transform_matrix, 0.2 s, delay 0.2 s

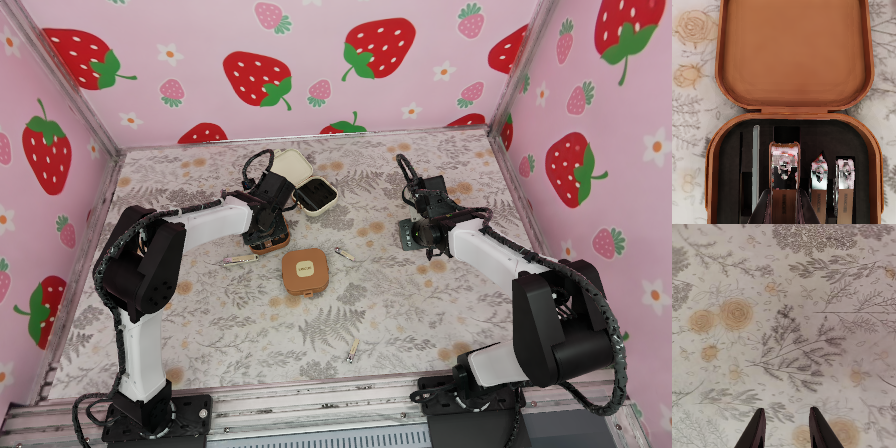R 331 -243 92, 52 5 -85, 9 -100 0, 30. L 410 113 32, 45 14 -88, 29 -96 0, 17. Camera -136 -45 849, 56 -2 -83, -7 -100 -2
right matrix: 0.847 0.093 0.523 0.331 0.080 -0.996 0.048 -0.243 0.525 0.001 -0.851 0.092; gripper: 0.030
left matrix: 0.843 0.288 0.455 0.410 0.253 -0.958 0.139 0.113 0.475 -0.002 -0.880 0.032; gripper: 0.017

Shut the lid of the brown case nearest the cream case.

right matrix: 0.848 0.094 0.522 0.331 0.081 -0.996 0.048 -0.244 0.524 0.001 -0.852 0.092
left matrix: 0.835 0.289 0.468 0.411 0.252 -0.957 0.141 0.113 0.489 0.000 -0.872 0.036; gripper: 0.032
